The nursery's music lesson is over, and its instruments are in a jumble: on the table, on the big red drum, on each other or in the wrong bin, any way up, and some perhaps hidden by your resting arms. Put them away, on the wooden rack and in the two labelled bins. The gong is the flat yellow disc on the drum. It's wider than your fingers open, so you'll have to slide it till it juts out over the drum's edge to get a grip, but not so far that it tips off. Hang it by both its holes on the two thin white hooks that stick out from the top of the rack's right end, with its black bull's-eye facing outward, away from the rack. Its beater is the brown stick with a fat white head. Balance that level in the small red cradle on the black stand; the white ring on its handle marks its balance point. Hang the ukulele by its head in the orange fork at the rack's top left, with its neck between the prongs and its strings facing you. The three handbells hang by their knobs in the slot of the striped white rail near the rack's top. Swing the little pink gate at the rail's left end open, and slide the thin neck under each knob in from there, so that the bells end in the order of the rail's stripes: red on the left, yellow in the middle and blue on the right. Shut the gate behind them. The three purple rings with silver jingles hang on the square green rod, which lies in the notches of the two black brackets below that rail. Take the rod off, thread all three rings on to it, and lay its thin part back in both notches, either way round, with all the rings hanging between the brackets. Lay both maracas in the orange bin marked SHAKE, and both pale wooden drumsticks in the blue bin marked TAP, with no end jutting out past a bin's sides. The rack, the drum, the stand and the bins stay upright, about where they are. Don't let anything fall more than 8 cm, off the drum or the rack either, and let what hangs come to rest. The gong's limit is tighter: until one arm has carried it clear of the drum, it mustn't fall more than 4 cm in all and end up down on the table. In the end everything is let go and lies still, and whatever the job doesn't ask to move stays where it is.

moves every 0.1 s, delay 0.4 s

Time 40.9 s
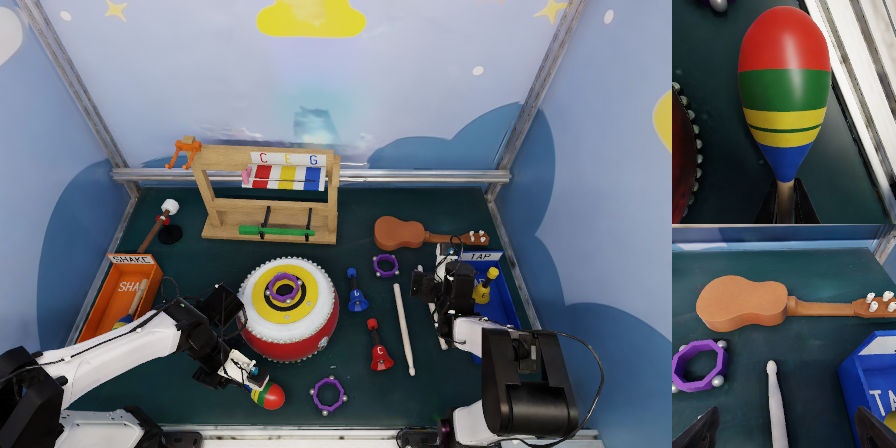C551 R567704379503553584600499497095 L453713314532593482458497409012

L466488507499485509490
L461487512500479509490
L460487514501477509490
L464487513501477508490
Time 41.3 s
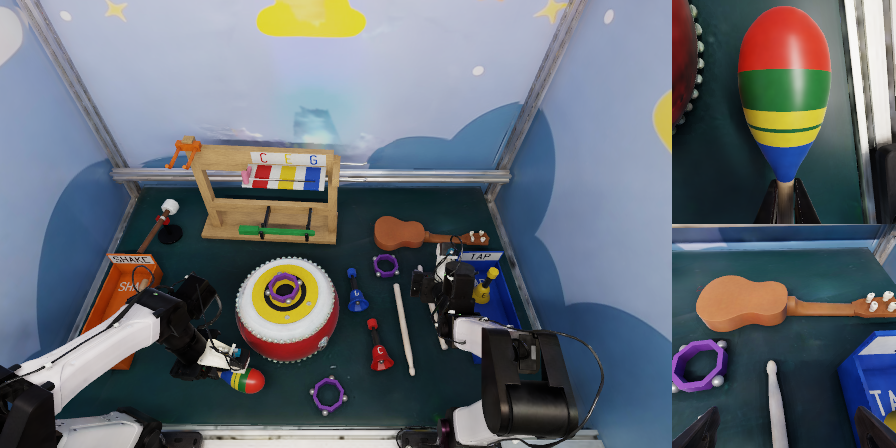C551 R567704379503553584600499497095 L440710318525596485479490403012

L466488514501476507490
L467488515502476506490
L468488516502475505490
L469488517503475504490
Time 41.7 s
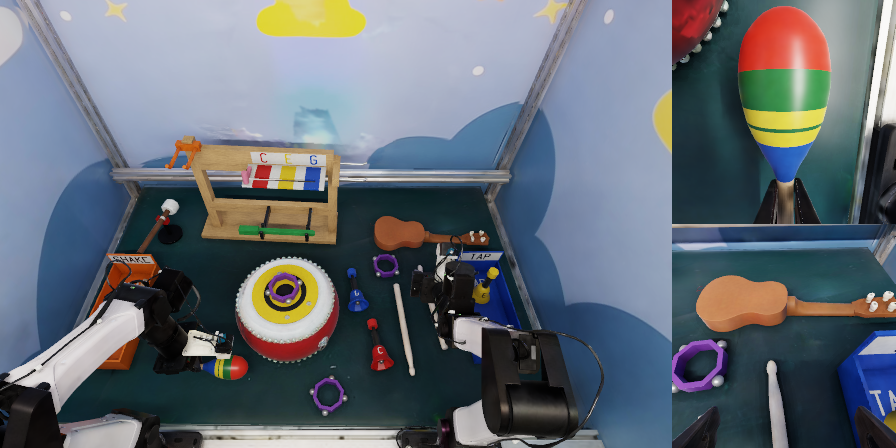C551 R567704379503553584600499497095 L429708322521597489501489401012

L469489518503475503490
L469489518503474503490
L468490520504474503490
L468489523506474503490
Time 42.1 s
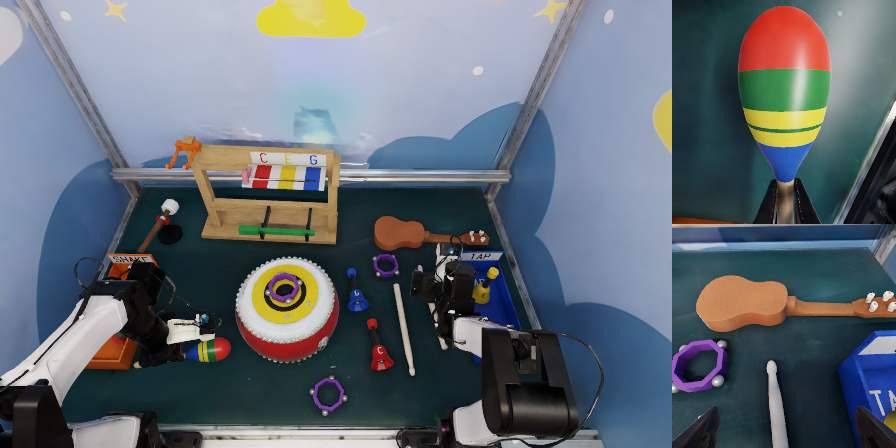C551 R567704379503553584600499497095 L420706326518598495524491403012

L467489524507474502490
L465488525508474502490
L464488526509474502490
L463487527509474502490
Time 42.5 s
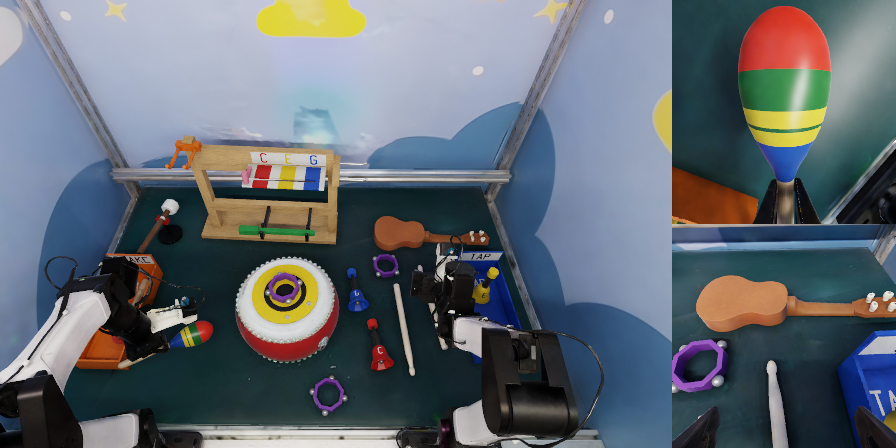C551 R567704379503553584600499497095 L409704331517599503552493415012

L463487527510474501490
L461487528511474501490
L459487529512474500490
L458487530512474500490
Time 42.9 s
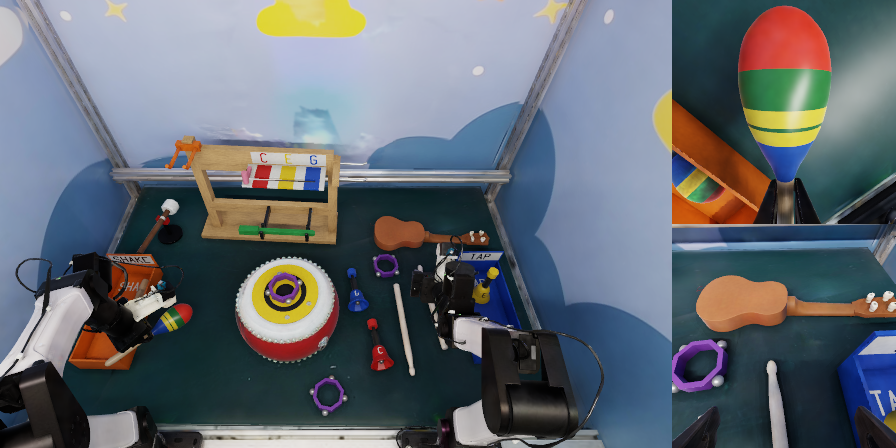C551 R567704379503553584600499497095 L400703336514598511570498429012

L457487531513474499490
L458488530512476499490
L462490527511478499490
L467491525510482499490
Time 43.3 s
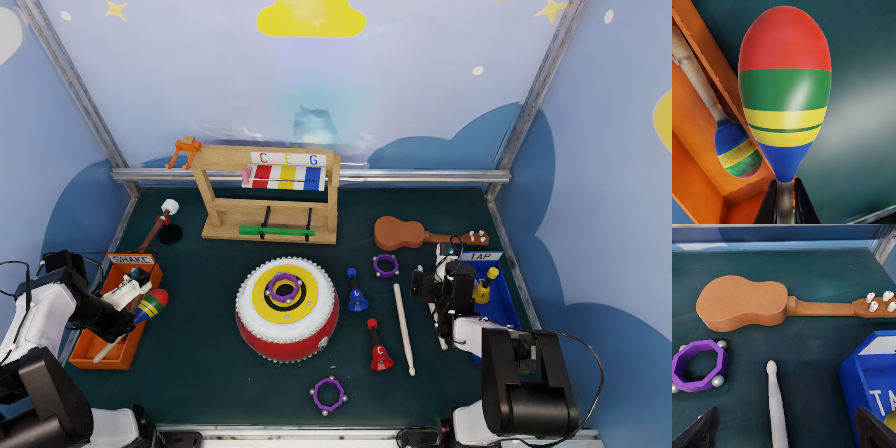C551 R567704379503553584600499497095 L388702342509597521588502453012

L478491520509488500490
L480491518508490500490
L481491517507490500490
L480492516507490500490
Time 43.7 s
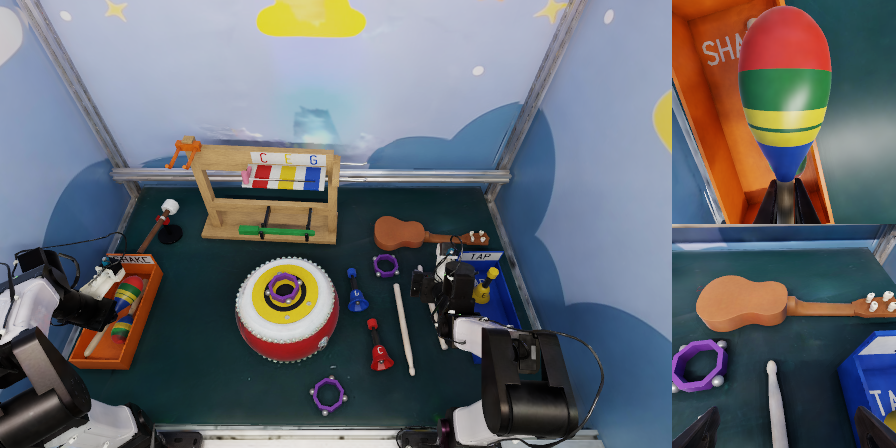C551 R567704379503553584600499497095 L376701347505596528597503475012

L481493516507491500490
L483492515507492500490
L485491514506494501490
L485492513505494500490
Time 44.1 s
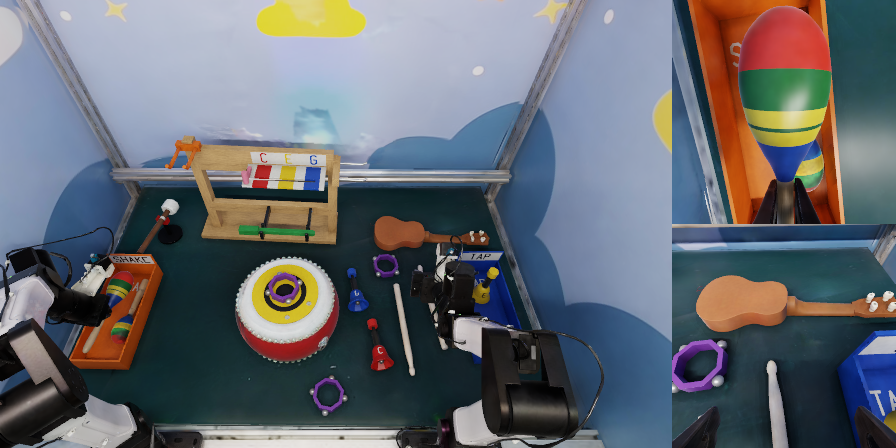C551 R567704379503553584600499497095 L373702350503595531599502484012

L485494512505495500490
L485495512505495500490
L488494510504496501490
L490491511505497501490
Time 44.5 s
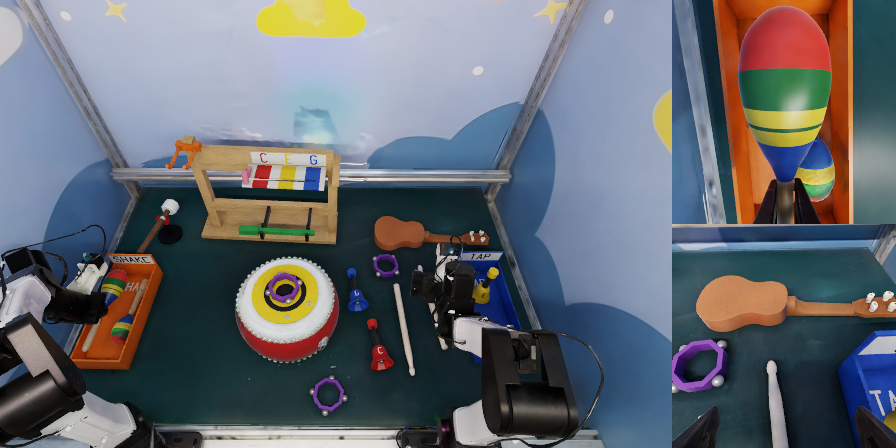C551 R567704379503553584600499497095 L369703351503594533600500492012

L491490510505498502490
L491490510505498502490
L491490510505498502490
L491490509504498502490
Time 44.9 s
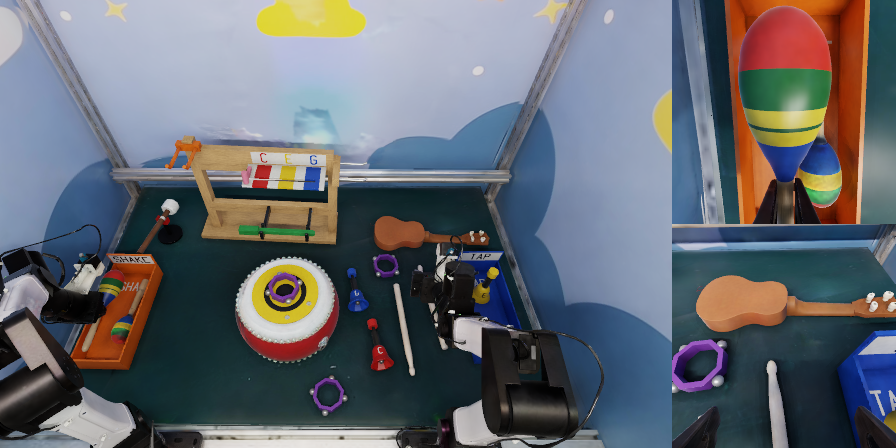C551 R567704379503553584600499497095 L368704352503594533600499495012

L492492508504499501490
L495495506
L499499502
hold
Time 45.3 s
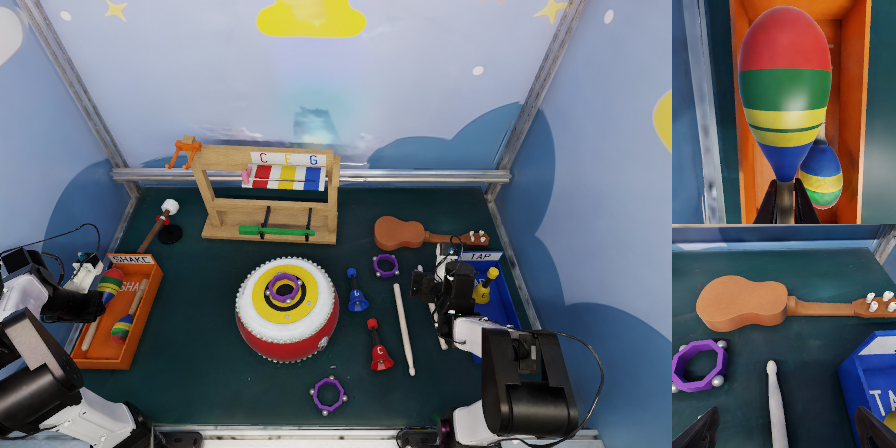C551 R567704379503553584600499497095 L367703352502594534600499496012

hold
hold
L499507507502500502490
L497514515503501503490
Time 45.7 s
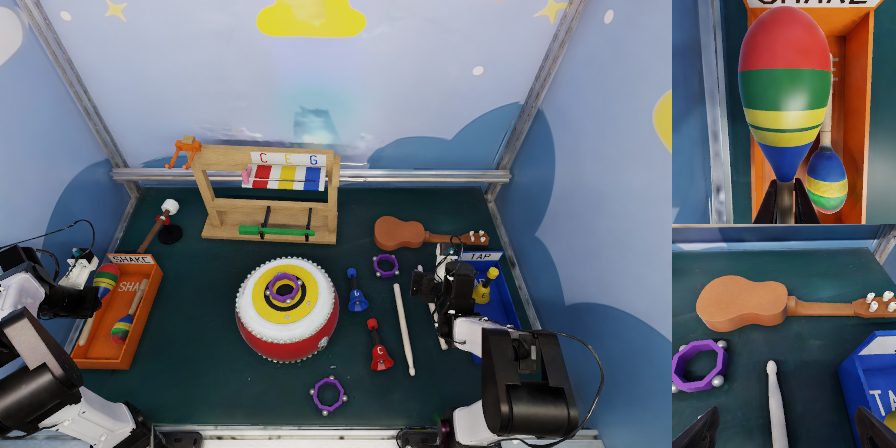C551 R567704379503553584600499497095 L365702354501593537600500497012

L498525513503501503490
L500534506
L504529501
L502523501
L502518501
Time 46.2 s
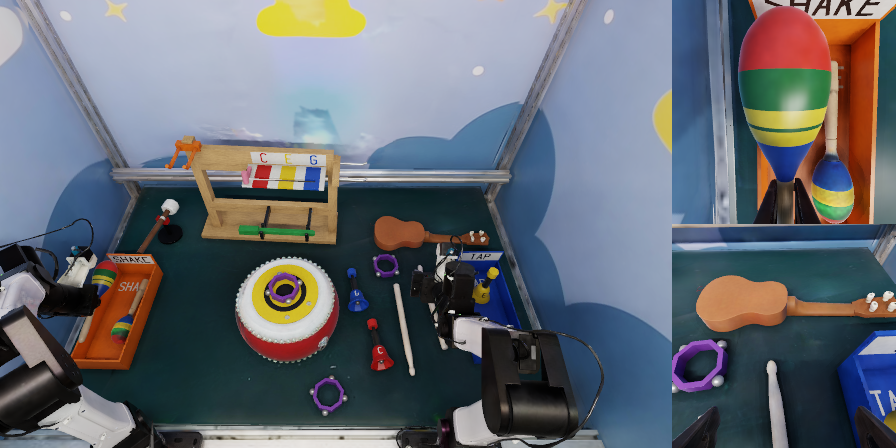C551 R567704379503553584600499497095 L364702356500592539600502498012

L503519499500501501490
L504520497
L504519496497501500490
L504518494496500500490
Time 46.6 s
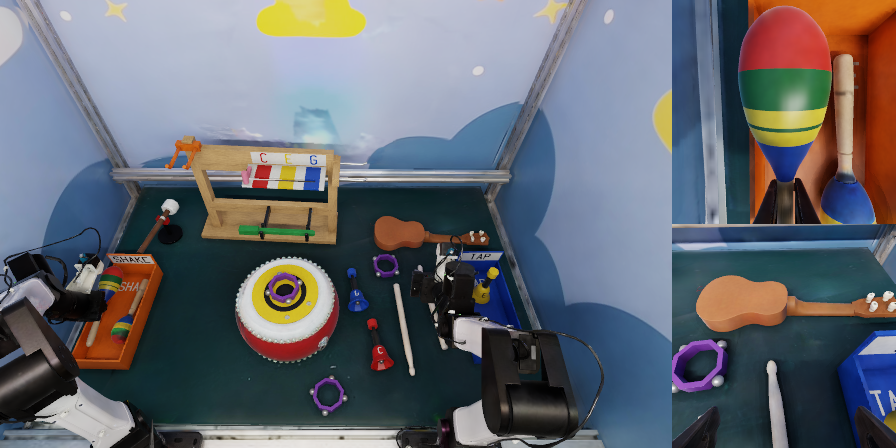C551 R567704379503553584600499497095 L364710357499592540600502498012

L503517493496500500490
L504516492496500500490
L504516492496500500490
L504513492496500500490
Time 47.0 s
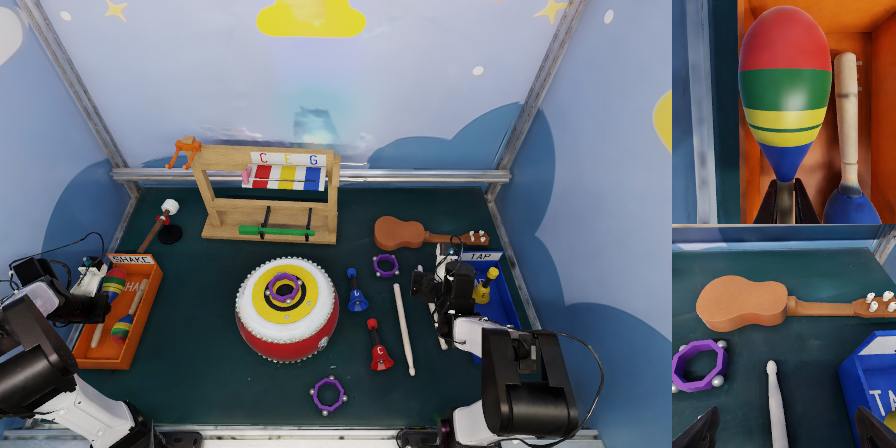C551 R567704379503553584600499497095 L364714358501591541600501497012

L503511493496500501490
L503509493496500501490
L503508493496500501490
L504509493496500500514
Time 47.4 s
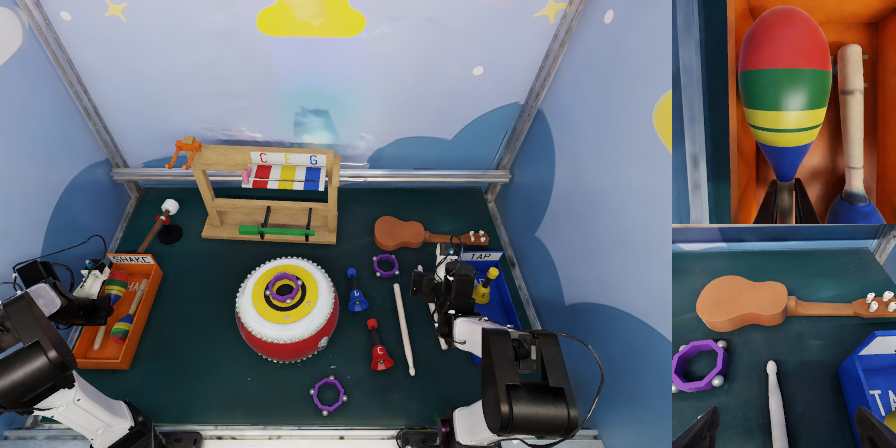C551 R567704379503553584600499497095 L364717358501591541600500497012

L504509493497500500514
L504508494497500500512
L503506495
L501502498
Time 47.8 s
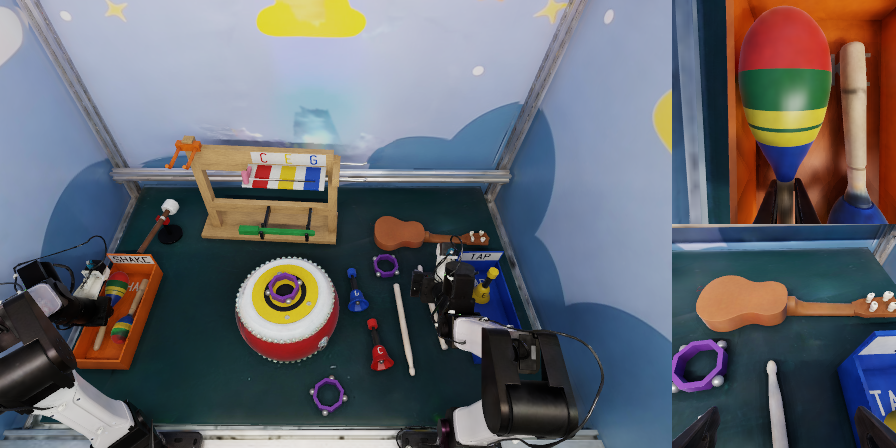C551 R567704379503553584600499497095 L364717358501591540600500497012

hold
hold
hold
hold
